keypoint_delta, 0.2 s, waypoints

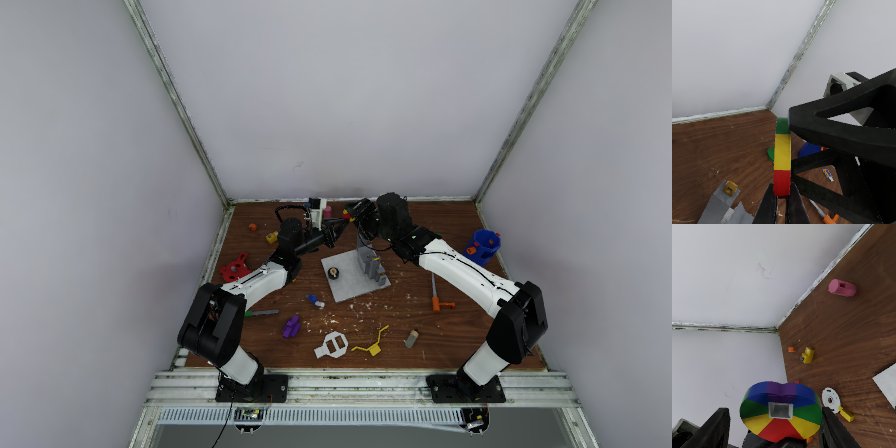R 40 607 546, -54 40 74, 42 89 -18, 60. L 14 630 533, 83 1 56, 50 -48 -73, 8. Camera 910, -1 77 64, 100 2 0

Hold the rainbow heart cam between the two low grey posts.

R514491480502506499499498500 L491474499495507508502498497
